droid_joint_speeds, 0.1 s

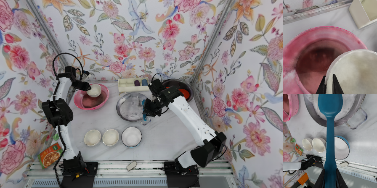R joints 31 85 92 -76 -21 49, 239 -90 260, 11 48 -87, -21 -85 -49, 19. L joints 11 130 126 -63 23 28, 532 345 158, 44 -30 -84, -40 -91 12, 10. Camera -125 -64 872, 64 0 -77, -1 -100 0

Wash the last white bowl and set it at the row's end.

[0.00, 0.00, 0.00, 0.00, 0.00, 0.00, 1.00, -0.21, -0.42, -0.72, 0.60, -0.02, -0.02, 1.00]
